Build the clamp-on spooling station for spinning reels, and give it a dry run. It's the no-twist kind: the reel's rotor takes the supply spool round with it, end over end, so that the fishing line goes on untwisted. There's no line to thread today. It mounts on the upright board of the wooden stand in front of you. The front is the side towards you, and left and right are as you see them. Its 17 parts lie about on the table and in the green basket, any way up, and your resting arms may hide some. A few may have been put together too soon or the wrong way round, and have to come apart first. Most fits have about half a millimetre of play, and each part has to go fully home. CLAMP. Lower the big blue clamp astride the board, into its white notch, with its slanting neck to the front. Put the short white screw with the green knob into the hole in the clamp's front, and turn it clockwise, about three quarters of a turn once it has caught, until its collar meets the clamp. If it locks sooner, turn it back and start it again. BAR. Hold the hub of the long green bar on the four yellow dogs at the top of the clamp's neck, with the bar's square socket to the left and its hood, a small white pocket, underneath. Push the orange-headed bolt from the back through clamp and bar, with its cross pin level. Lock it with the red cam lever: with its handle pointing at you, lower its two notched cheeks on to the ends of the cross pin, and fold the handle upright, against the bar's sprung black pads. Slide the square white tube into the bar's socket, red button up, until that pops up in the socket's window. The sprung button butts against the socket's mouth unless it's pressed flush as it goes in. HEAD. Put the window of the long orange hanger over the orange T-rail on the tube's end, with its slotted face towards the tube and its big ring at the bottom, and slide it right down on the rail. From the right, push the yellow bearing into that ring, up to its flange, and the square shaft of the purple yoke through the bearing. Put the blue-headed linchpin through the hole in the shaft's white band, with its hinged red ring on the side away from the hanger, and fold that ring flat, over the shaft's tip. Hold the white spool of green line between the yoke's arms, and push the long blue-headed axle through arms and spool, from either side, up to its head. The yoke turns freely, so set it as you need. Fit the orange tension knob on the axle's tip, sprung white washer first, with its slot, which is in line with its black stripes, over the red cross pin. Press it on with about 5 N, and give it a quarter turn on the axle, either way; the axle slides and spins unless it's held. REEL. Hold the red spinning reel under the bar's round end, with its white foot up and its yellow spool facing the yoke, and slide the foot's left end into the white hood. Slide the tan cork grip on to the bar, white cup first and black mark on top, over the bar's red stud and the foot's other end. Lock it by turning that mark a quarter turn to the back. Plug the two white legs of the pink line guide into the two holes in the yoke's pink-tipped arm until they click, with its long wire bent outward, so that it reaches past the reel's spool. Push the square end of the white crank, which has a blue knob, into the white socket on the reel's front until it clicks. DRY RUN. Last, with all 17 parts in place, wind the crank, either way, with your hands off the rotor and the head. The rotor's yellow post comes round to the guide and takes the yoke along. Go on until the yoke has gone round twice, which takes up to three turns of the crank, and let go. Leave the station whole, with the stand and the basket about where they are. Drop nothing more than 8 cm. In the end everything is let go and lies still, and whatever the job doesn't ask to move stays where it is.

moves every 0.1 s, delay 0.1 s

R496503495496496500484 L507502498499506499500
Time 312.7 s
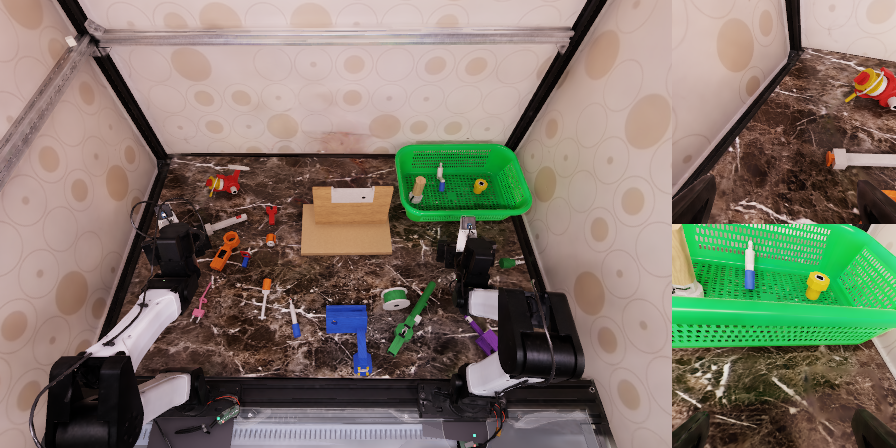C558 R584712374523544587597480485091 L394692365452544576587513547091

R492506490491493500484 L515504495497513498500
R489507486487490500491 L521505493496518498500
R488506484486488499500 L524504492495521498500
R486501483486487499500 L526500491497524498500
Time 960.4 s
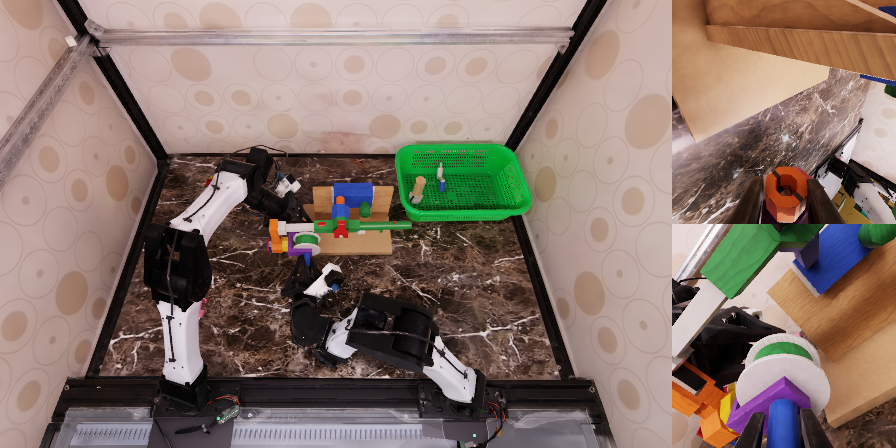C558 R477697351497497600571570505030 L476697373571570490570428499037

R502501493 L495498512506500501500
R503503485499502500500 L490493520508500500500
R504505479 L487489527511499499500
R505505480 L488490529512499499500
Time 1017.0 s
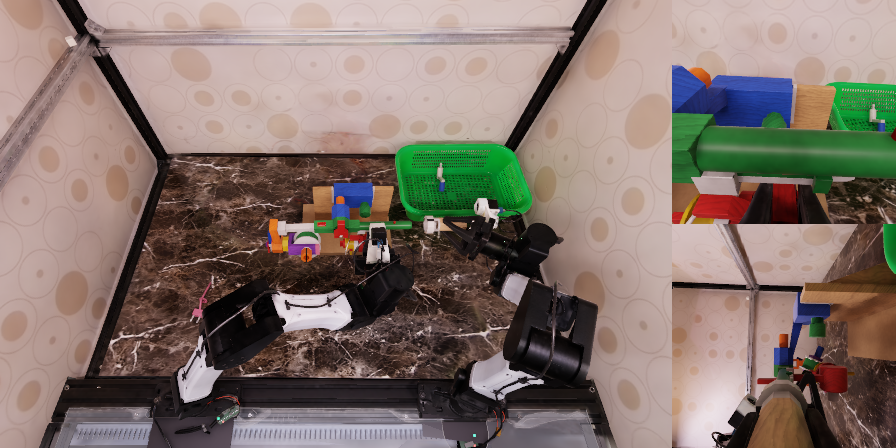C558 R558676363412500548500600501029 L518686363497513599600496503015

L492503503500496501490
L493503503500496501490
L493503503500497501490
L493503502501497501490
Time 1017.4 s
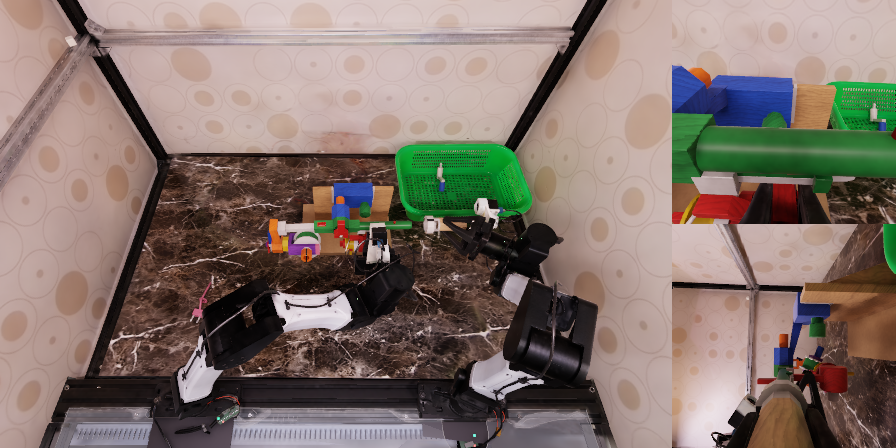C558 R558676363412500548500600501029 L518686363497513599600497503015

L493503502501497501490
L493503502501497501490
L493503502501497501490
L494503502501497501490
L499505500500500501490
L503506499499501501490
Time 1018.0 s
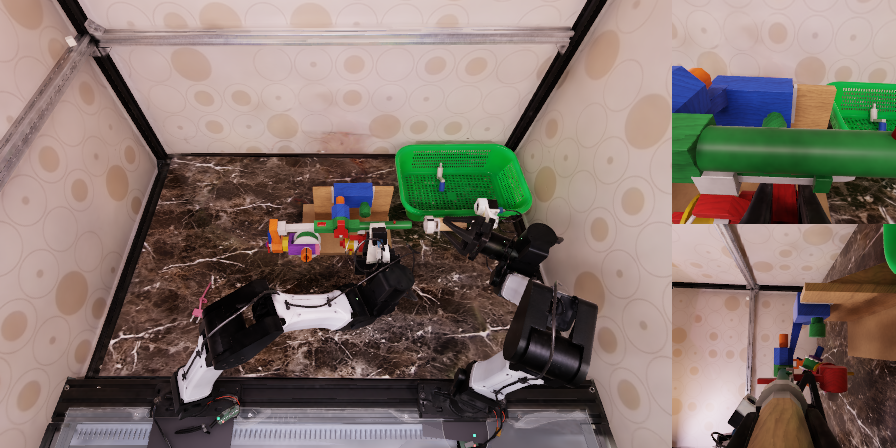C558 R558676363412500548500600501029 L518686363497513599600497503015

L506508498499503501490
L508508497498504501490
L507508497498504501490
L507509497498504501490
L507508497498504501490
L507509497498504501490
L504504499499502501490
L500500501500500500490
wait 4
R494501502499500500490
R490502502498500500490
R488502503498501499490
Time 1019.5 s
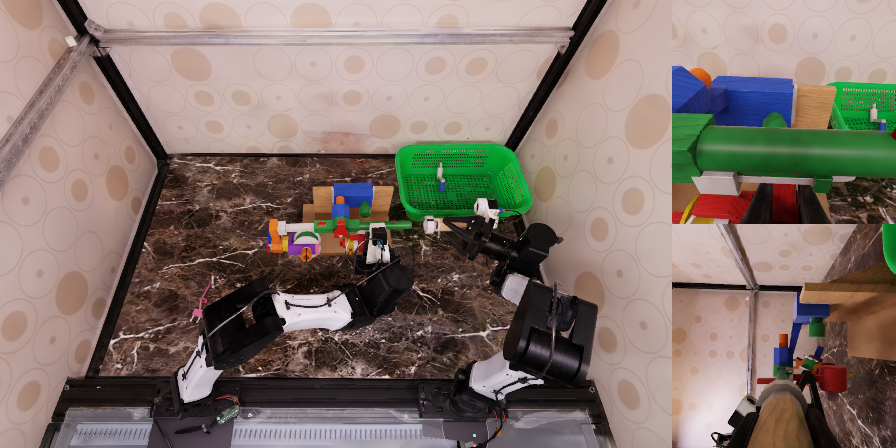C558 R558676363412500548500600500029 L518686363497513599600497503015

R488500504498501499490
R489496502
R490494501502500498490
R490492500503500498490
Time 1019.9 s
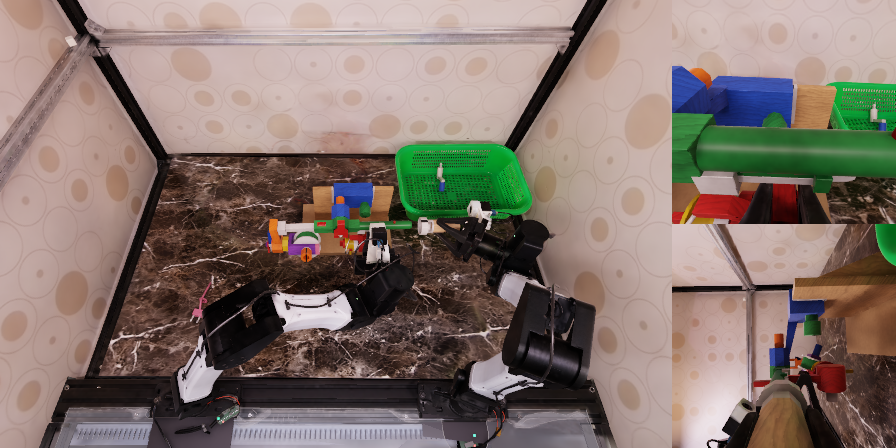C558 R555678364412502547499600495029 L518686363497513599600497503015

R490491499503499498490
R492491499503500498490
R495492500503500499490
R497493501503500499490
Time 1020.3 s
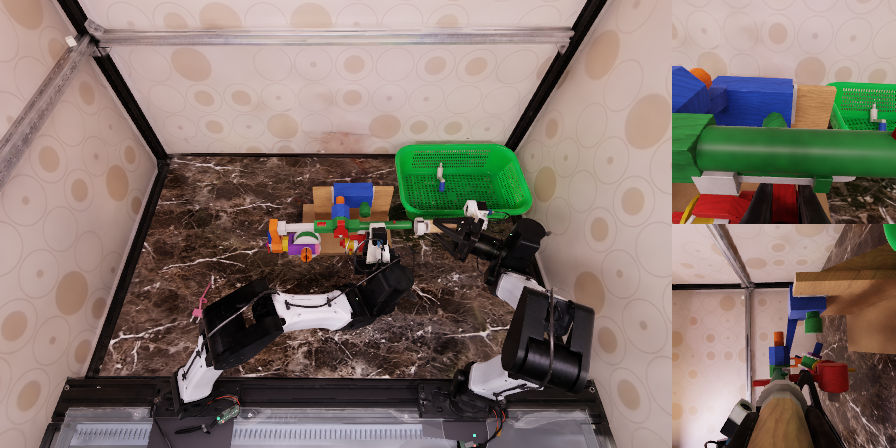C558 R553678363412502547500600495029 L518686363497513599600497503015

R497493501503500499490
R497494501
R497494501
R498494501
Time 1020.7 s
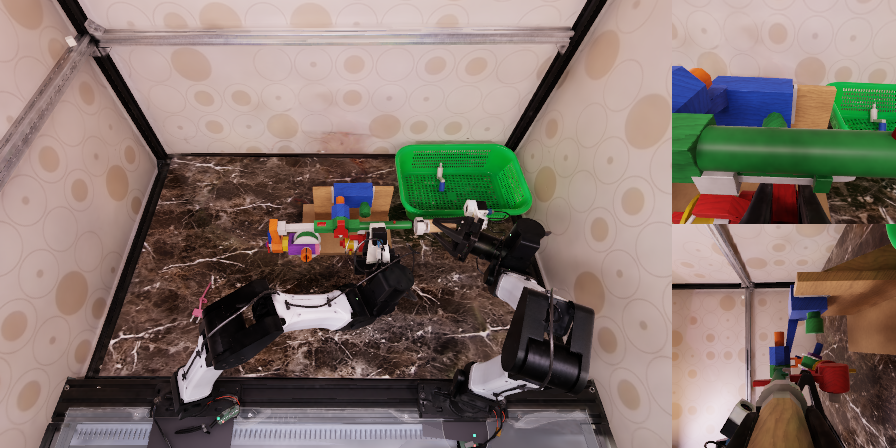C558 R552677363412502547500600496029 L518686363497513599600497503015

R499494501
R500495500
R500495500
R500497500
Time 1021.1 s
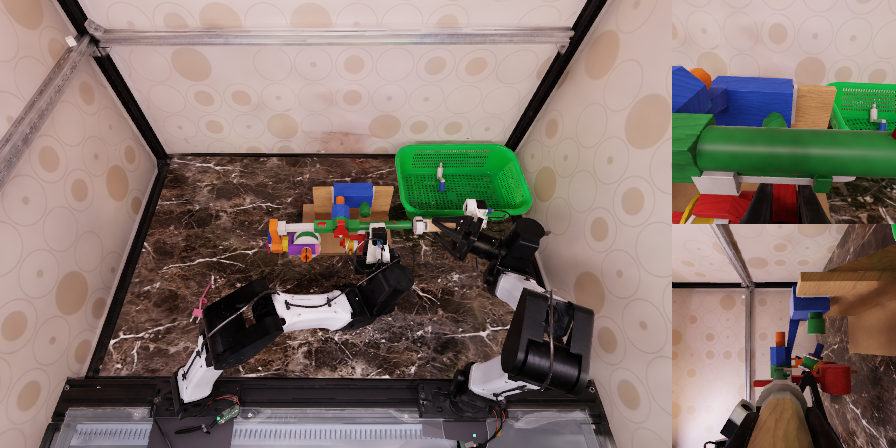C558 R552677363412502547500600497029 L518686363497513599600497503015

hold
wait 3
R497500501
R494499501501501500490
R494499501
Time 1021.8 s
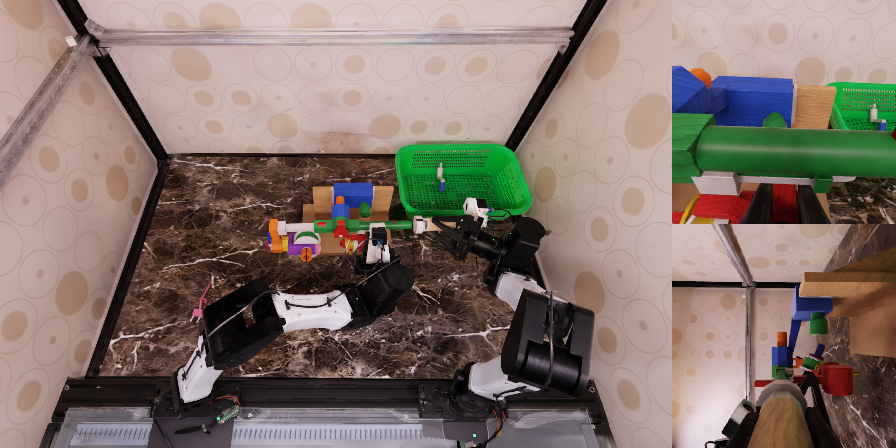C558 R551676363412502547501600498029 L518686363497513599600497503015

R494500500
R494502499
R495503499
R494505498
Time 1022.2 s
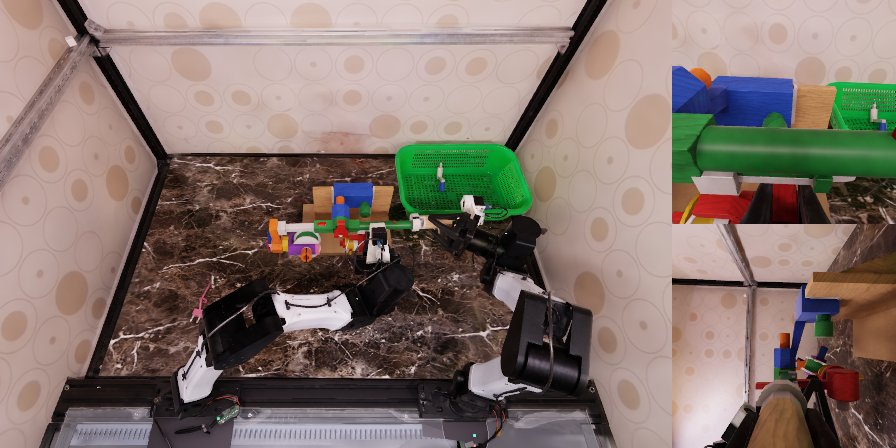C558 R549674364412501547501600500029 L518686363497513599600497503015

R494506497
R495506497
R494506497
R492506497
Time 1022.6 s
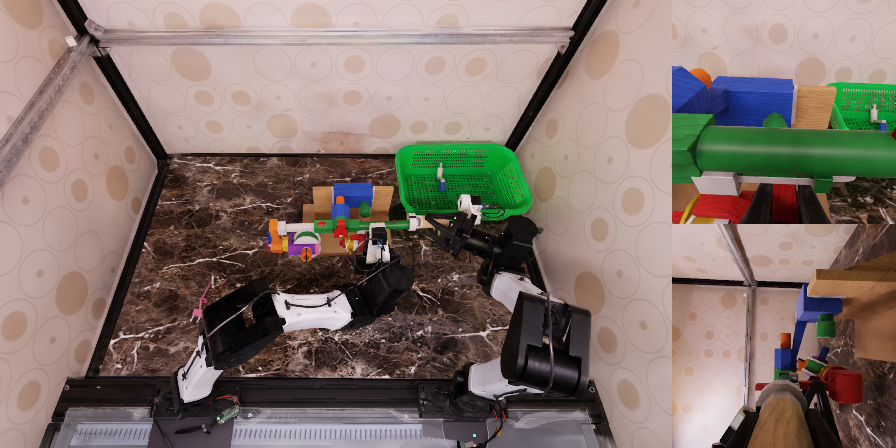C558 R548674364412501547501600500029 L518686363497513599600497503015

R494506497
R494506497
R491506497
R491506497
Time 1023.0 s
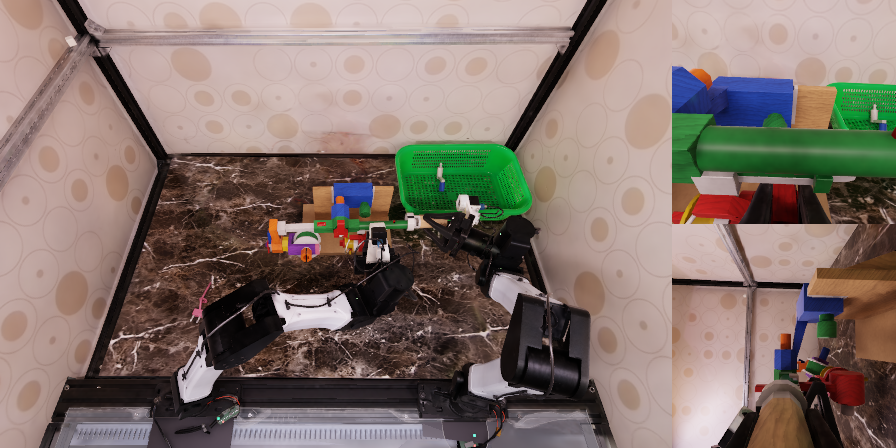C558 R547674364412501548501600500029 L518686363497512599600497503015

R500500500500500500490
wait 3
R504501499
R507502499499500500490
R509503499
R508505499498499501490
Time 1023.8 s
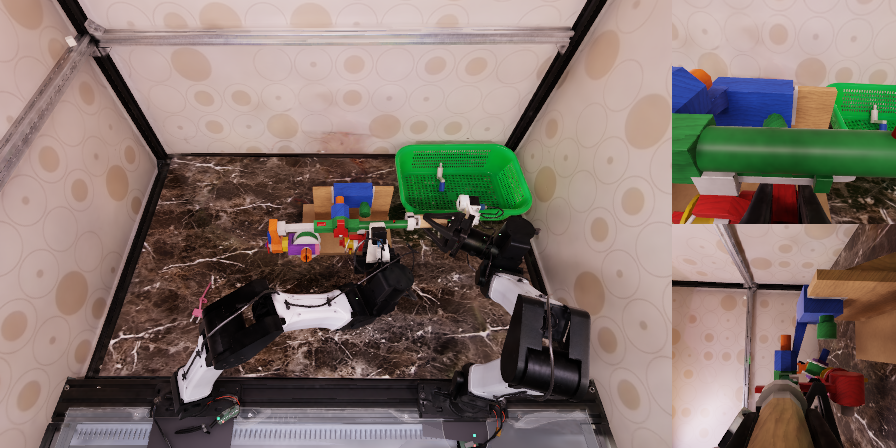C558 R547674364412501548501600500029 L518686363497512599600497504015

R507507499497499501490
R502507500497498501490
R498507500497498500490
R497508500497498500490
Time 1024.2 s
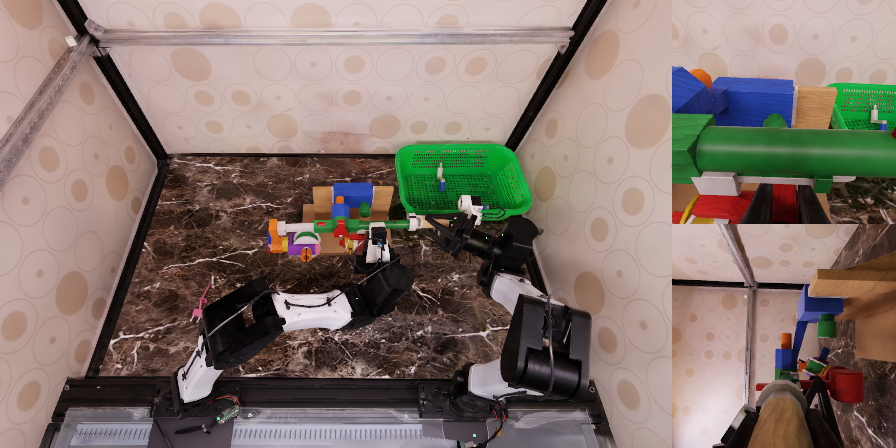C558 R548674364412501548501600500029 L518686363497512599600497504015

R499508501
R500507500
R500507500
R500507500
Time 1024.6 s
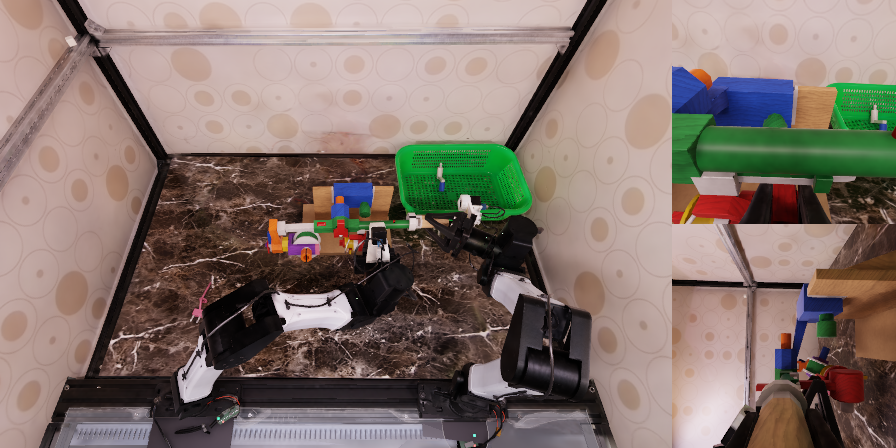C558 R548674364412501547501600499029 L518686363497512599600497504015

R500507500
R500507500
R500506500
R500504500
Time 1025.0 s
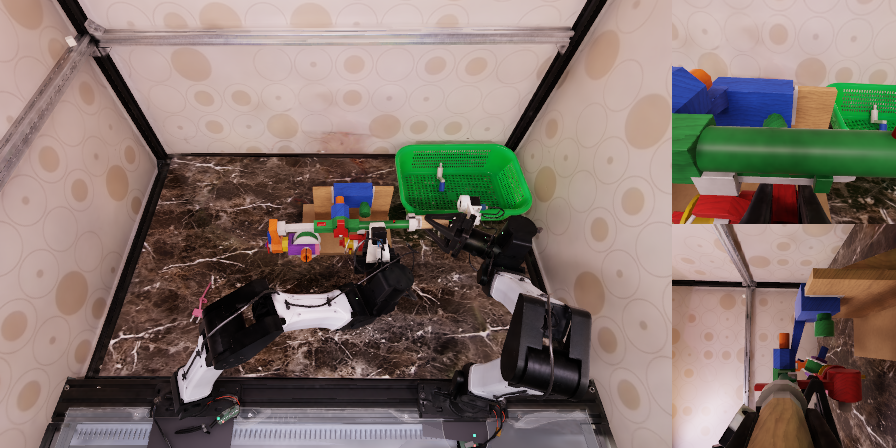C558 R547675364412502547501600498029 L518686363497512599600497504015

hold
hold
hold
R499502498500499501490
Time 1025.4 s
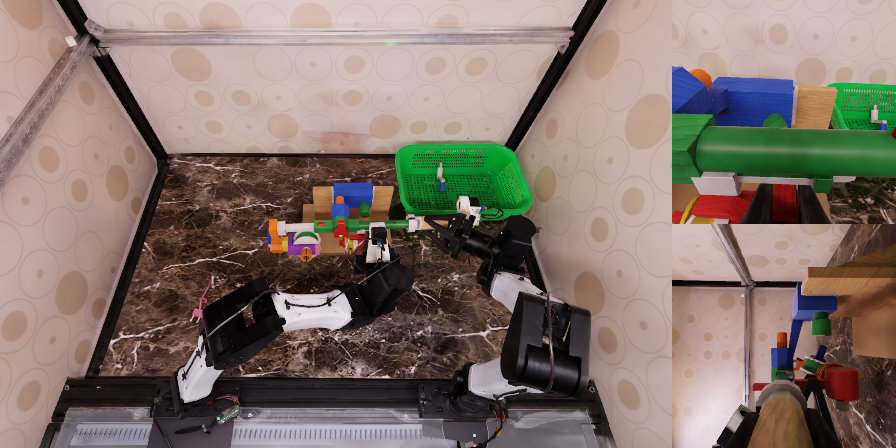C558 R547676364412502547501600498029 L518686363497512599600497504015

R498503496
R495502496
R493501496
R493501497
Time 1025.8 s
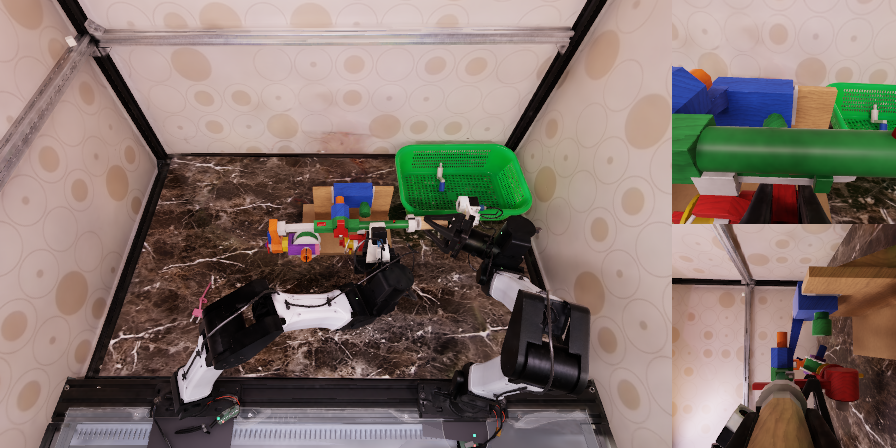C558 R547676364411502546501600499029 L518686363497513599600497504015

R494501498
R496501498499502501490
R496501498
R496501499499503501490
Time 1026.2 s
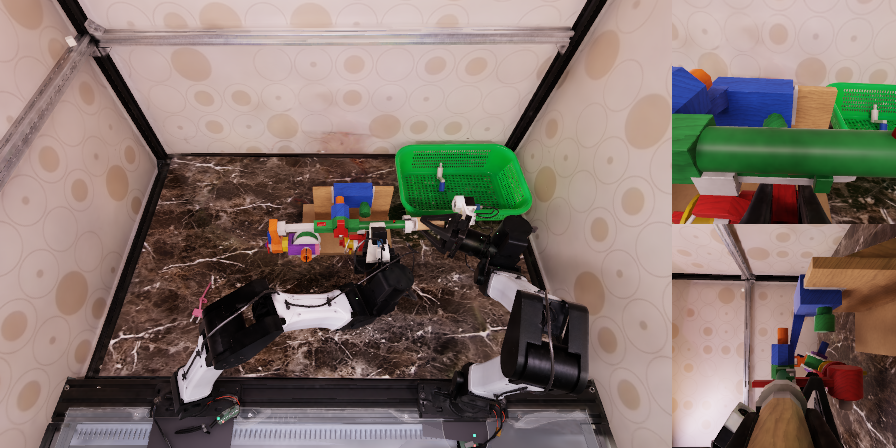C558 R545675364410501544501600499029 L518686363497513599600497504015

R496500499499503501490
R495499499500503501490
R496499499500503501490
R495499499500503501490
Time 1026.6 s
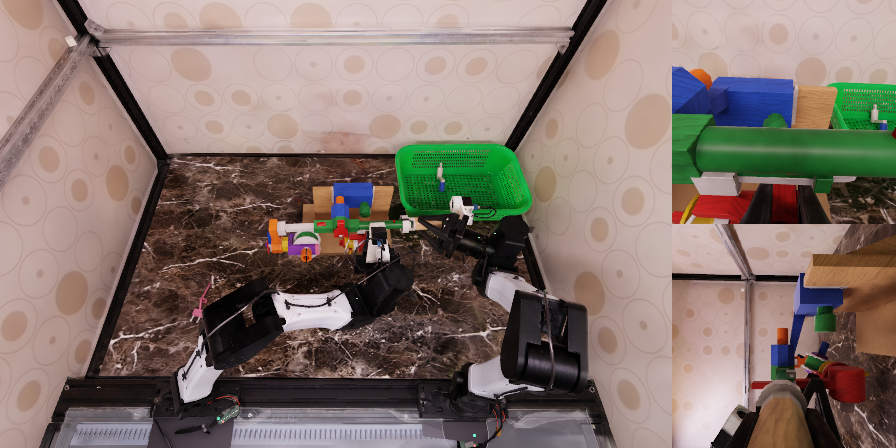C558 R543676364410501544501600499029 L518686363497513599600497504015

R495499499500503500490
R494499499500503500490
R495499499500504500490
R495499499500504500490
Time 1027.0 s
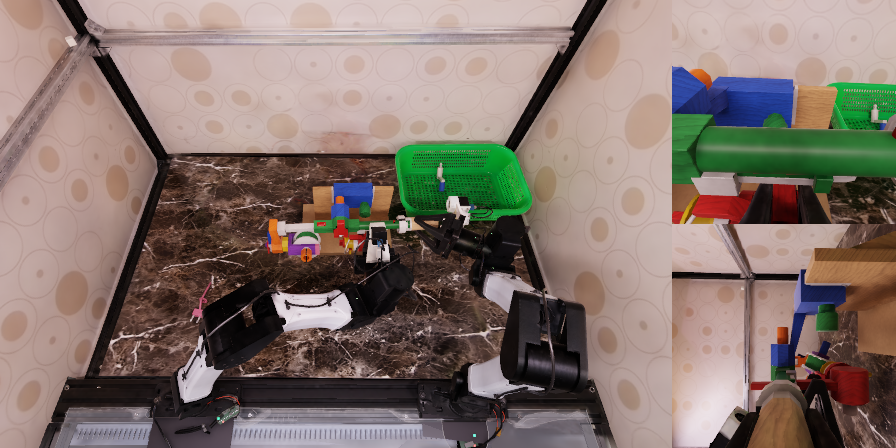C558 R541676364410501543501600499029 L518686363497513599600497504015

R495499499500504500490
R494499499500504501490
R493499499500503501490
R492499499500503501490
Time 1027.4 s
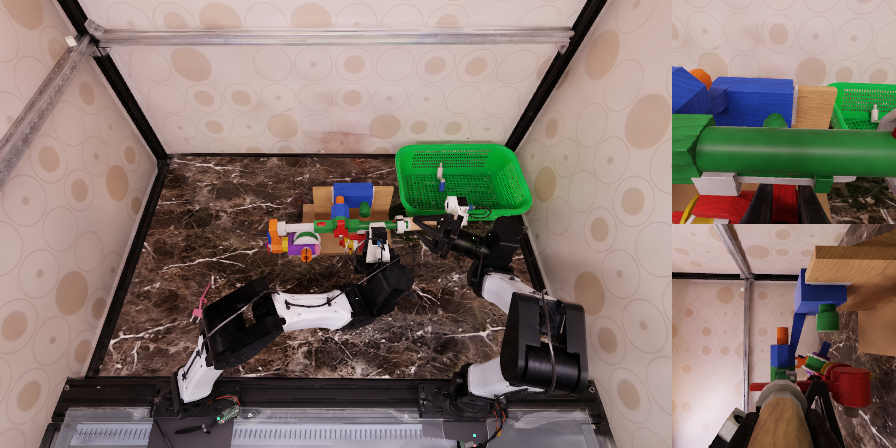C558 R541676364410501544501600499029 L518686363497513599600497504015

R491499499
R491499498
R490499498
R494499498
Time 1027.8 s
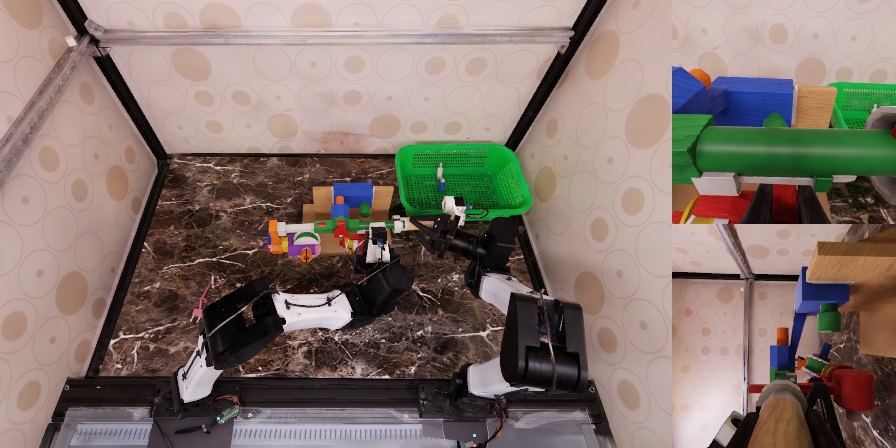C558 R539676364410501544501600499029 L518686363497513599600497504015

R497500499499501500490
R498500499
R498500499
R498500499
R498500499
R498500499
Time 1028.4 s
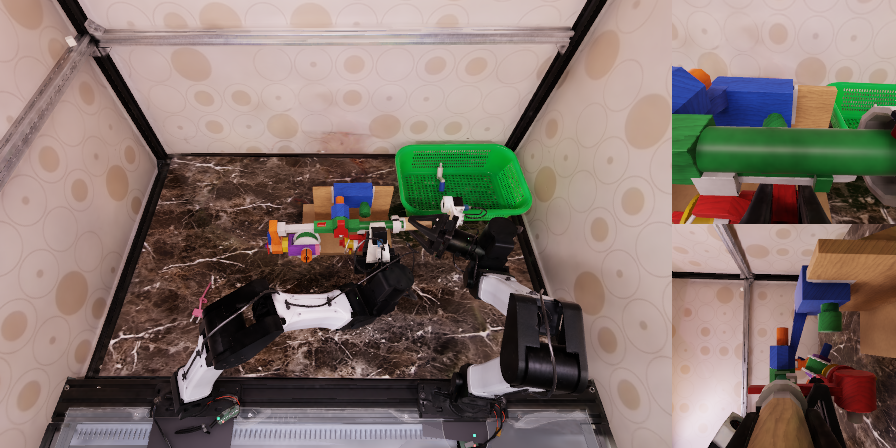C558 R538676364410501545501600499029 L518686363497513599600497504015

R498500499
R498500499
hold
hold
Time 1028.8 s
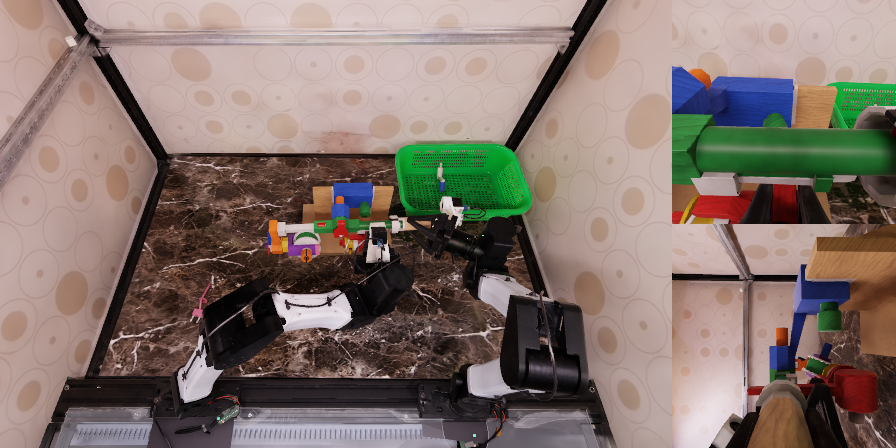C558 R538676364411502545501600498029 L518686363497513599600497504015

hold
hold
hold
hold
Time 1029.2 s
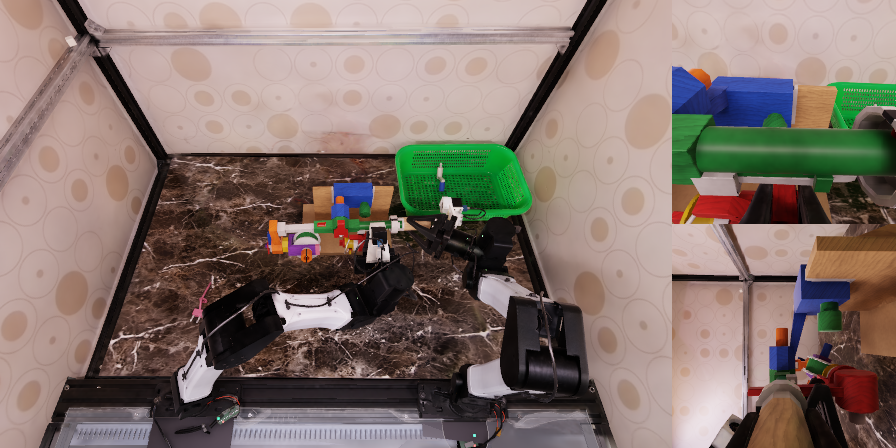C558 R537676364411502545501600498029 L518686363497513599600497504015

R498500499
R496500499
R494500499
R492500499
R492500499
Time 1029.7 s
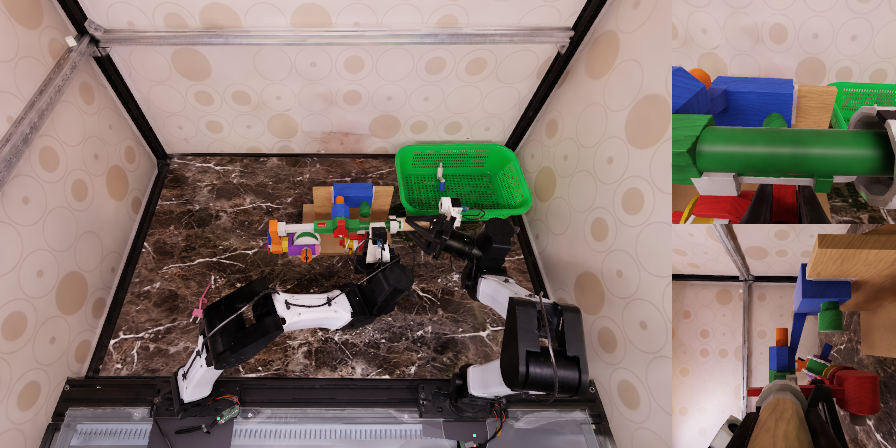C558 R536676363411502546501600498029 L518686363497513599600497504015

R493500499
R493500500
R492500500
R492500499
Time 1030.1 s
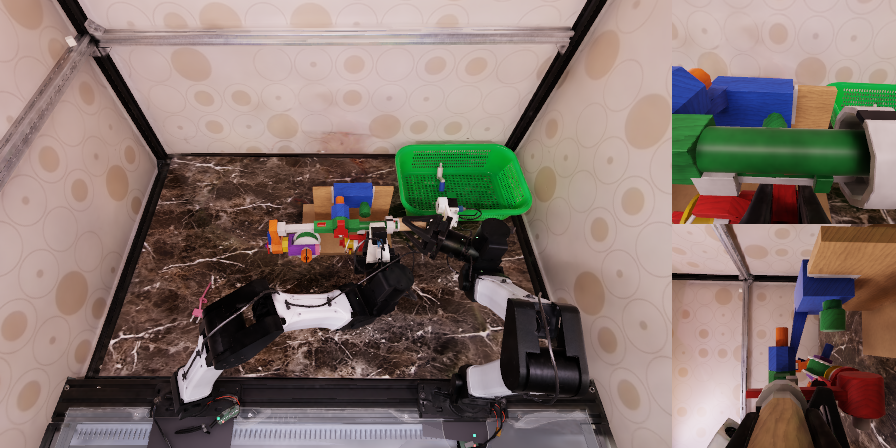C558 R535676363411502546501600499029 L518686363497513599600497504015

R492501498
R494501497499498501490
R493500496499497501490
R493501495499496501490
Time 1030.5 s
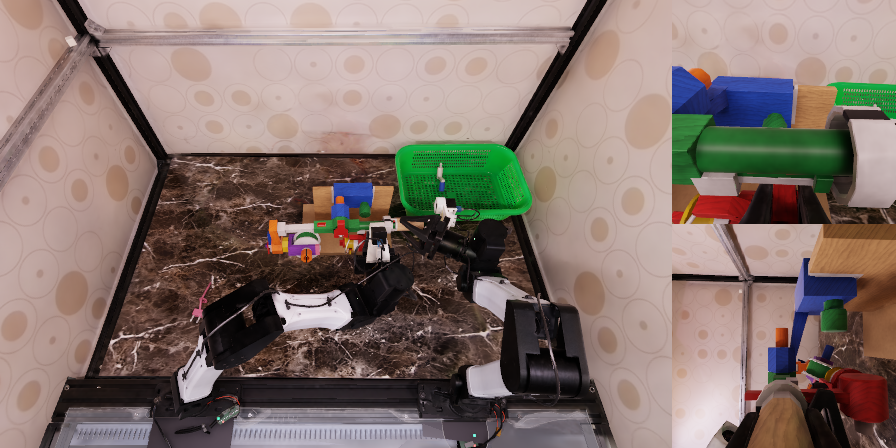C558 R534676363412502547501600499029 L518686363497513599600497504015

R492501494499495501490
R492501494499495501490
R491501493499494501490
R491501495499495501490
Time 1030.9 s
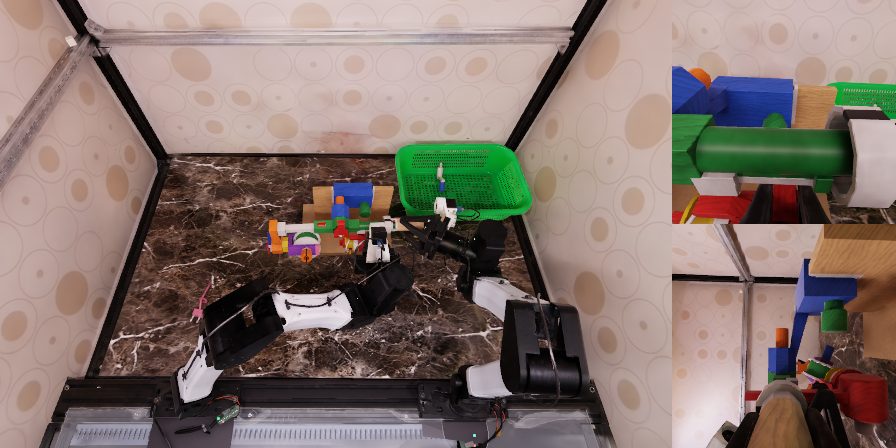C558 R534676363412501547501600500029 L518686363497513599600497504015

R492500496499495501490
R492500496499495501490
R492500496499495501490
R492500496499495501490
R492500496499495501490
R492500496499495501490
R492500496499495501490
R492500496499495501490
R492500496499495501490
R493509495493495501490
R493517494488495501490
R494515495485496501490
R494512497483496500490
R494512497480496500490
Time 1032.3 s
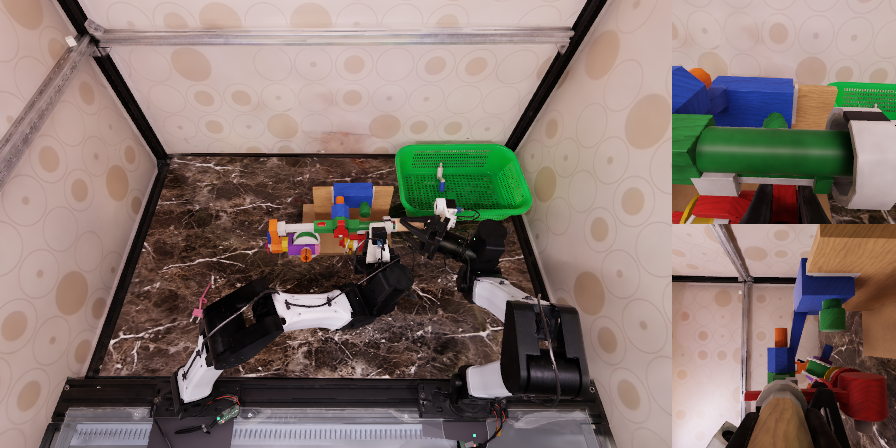C558 R534676363412503547501600497029 L518686363497513599600497504015

R495513496479497500490
R495514495479497500490
R496515494478498500490
R496515494477498500490
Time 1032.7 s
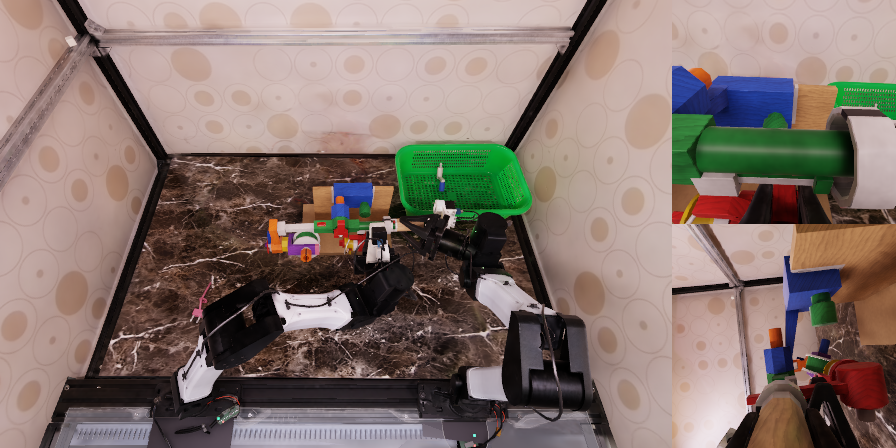C558 R534676363412509546501599484029 L518686363497513599600497504015

R496514494477498500490
R496514493476498500490
R496513492476498500490
R496513492475498500490
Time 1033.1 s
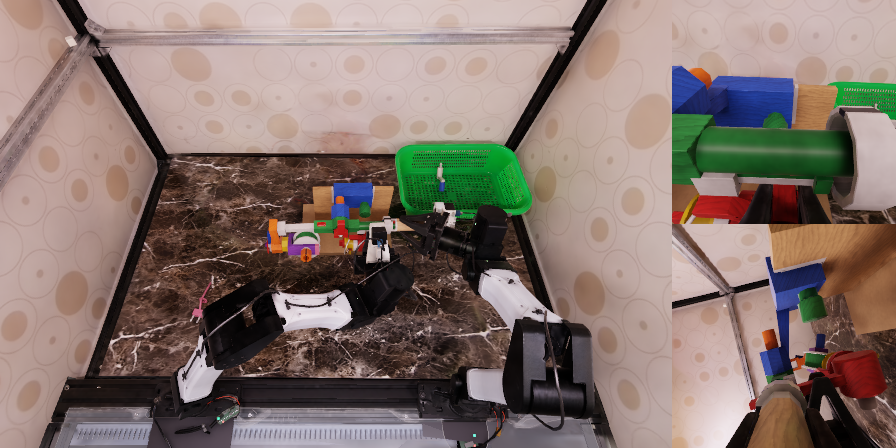C558 R534676363412516545502596470029 L518686363497513599600497504015

R496514491474498500490
R496514491473498500490
R496514491473498500490
R496513490472498500490
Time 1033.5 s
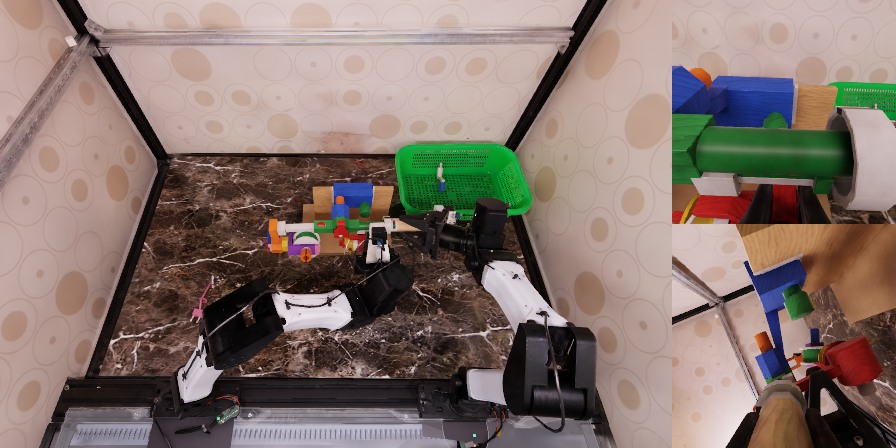C558 R534676363413524542503589455029 L518686363497513599600497504015

R496513490472498501490
R496512489472498501490
R496512488471498501490
R496511488471498501490
